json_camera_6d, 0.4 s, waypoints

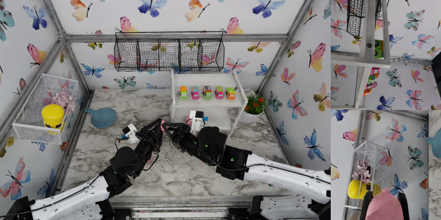R 4 63 637, -74 -42 52, 25 55 80, 26. L -21 50 653, 47 -78 42, -25 -57 -78, 22. Camera 872, 1 -63 -77
{"right": {"position": [0.004, 0.063, 0.637], "rotation": [0.619, -0.724, 0.303, 0.254, 0.550, 0.796], "gripper": 0.026}, "left": {"position": [-0.021, 0.050, 0.653], "rotation": [-0.850, -0.262, 0.458, -0.246, -0.572, -0.783], "gripper": 0.022}}

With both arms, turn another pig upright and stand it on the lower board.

{"right": {"position": [0.011, 0.077, 0.651], "rotation": [0.524, -0.836, 0.164, 0.556, 0.482, 0.677], "gripper": 0.021}, "left": {"position": [-0.028, 0.049, 0.646], "rotation": [-0.739, -0.109, 0.665, -0.554, -0.465, -0.691], "gripper": 0.018}}
